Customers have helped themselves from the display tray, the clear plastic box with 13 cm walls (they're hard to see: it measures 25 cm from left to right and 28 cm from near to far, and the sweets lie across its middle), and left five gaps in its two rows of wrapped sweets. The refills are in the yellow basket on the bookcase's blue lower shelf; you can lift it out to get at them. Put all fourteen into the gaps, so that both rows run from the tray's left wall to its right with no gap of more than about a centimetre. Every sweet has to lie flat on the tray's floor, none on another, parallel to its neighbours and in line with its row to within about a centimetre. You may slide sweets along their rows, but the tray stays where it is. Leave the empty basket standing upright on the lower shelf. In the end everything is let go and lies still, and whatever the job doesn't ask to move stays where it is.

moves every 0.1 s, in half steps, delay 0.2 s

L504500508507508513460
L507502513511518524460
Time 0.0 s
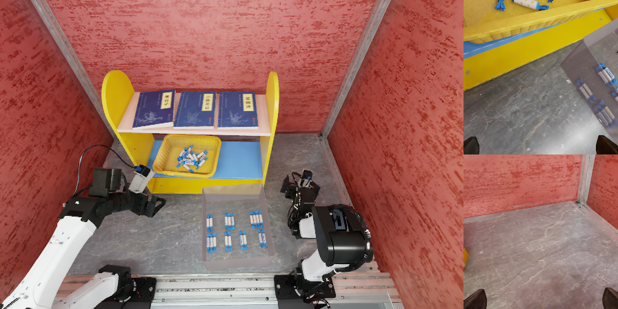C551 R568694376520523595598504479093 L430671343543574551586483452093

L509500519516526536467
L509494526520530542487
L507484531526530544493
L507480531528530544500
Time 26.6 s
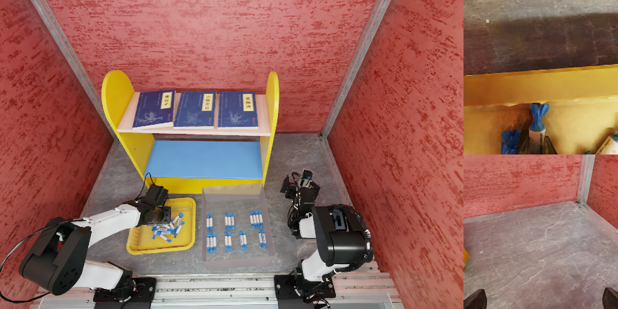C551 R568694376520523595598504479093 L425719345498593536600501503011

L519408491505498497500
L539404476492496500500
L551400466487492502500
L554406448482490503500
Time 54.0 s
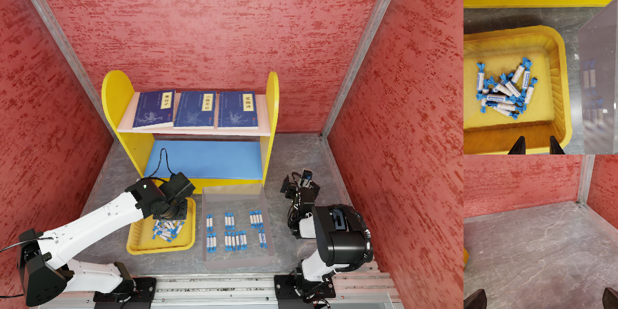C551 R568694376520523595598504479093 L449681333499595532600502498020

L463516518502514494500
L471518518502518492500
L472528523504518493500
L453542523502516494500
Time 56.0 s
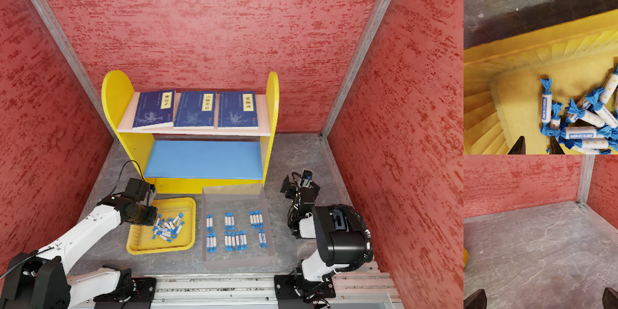C551 R568694376520523595598504479093 L417705338501596528599503487020

L512502516506506495500
L510500514506506495500
L510500514504506495500
L510500514504506495500
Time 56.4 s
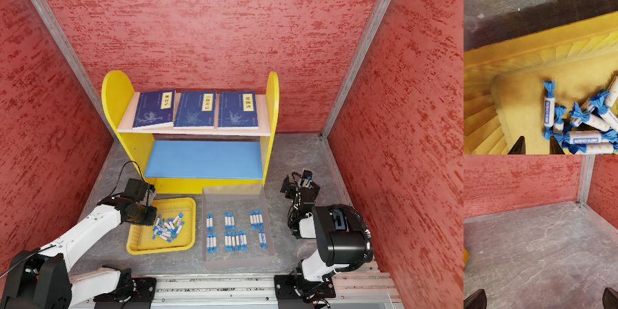C551 R568694376520523595598504479093 L416706339501596529599503487020

L509498511504504495500
L508498509
L505496506
L501498504
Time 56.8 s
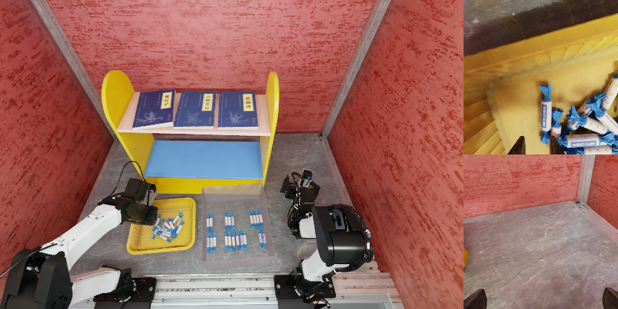C551 R568694376520523595598504479093 L417706340503596529599502484020

hold
hold
hold
hold
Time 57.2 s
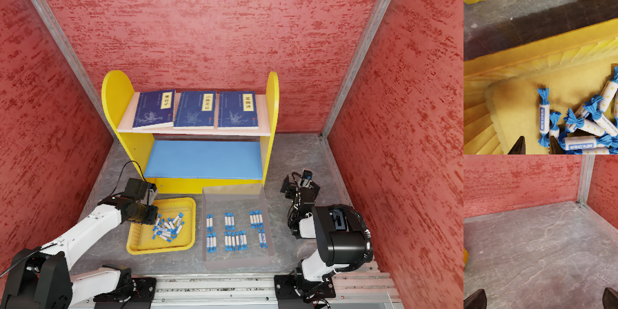C551 R568694376520523595598504479093 L418706340504595530599501484020

L500520500
L502536501
L503546499500502500500
L503534499
L503524505
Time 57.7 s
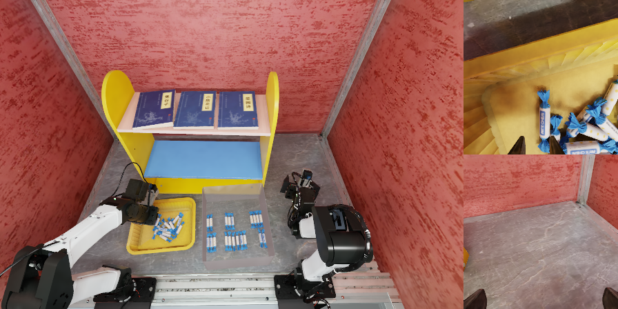C551 R568694376520523595598504479093 L418709340504595530599501484020

L504520508
L503524503
L503520499
L502518501
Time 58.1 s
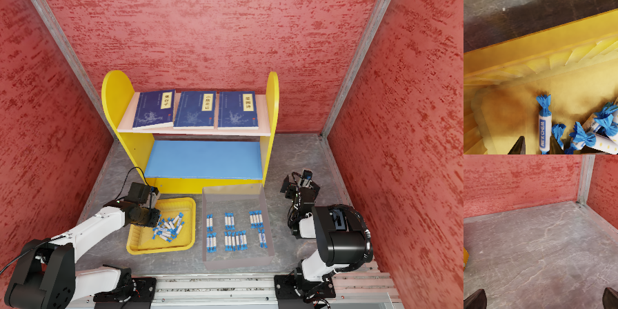C551 R568694376520523595598504479093 L418714340504595530599501484020

L502518501
L503522499
L503522497
L503516499
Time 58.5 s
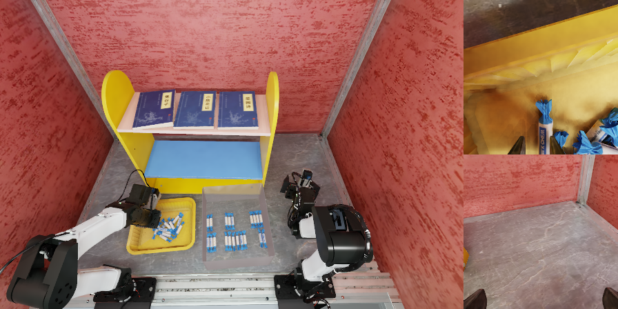C551 R568694376520523595598504479093 L418716340505595531599501484020

L503510499
L503506499
L501506496
L502506494
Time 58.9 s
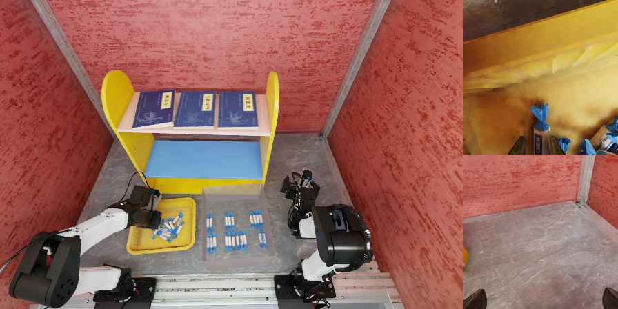C551 R568694376520523595598504479093 L418718341505595531599501484020

L500506494
L501502496
hold
hold
